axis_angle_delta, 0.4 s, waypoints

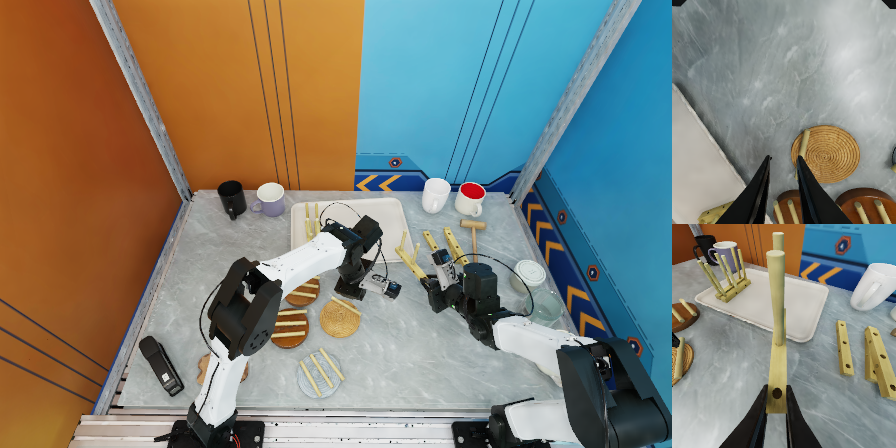R 347 -187 89, 74 42 -52, 49 -87 0, 18. L 318 -15 77, 3 -26 -96, -90 41 -14, 28. Camera -129 51 874, 65 0 -76, 0 -100 0

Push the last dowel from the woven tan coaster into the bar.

right position: 0.0 0.0 0.0; gripper: 0.0
left position: -1.4 2.0 -1.4; rotation: 0.91 0.11 -0.39 12.8; gripper: 2.8
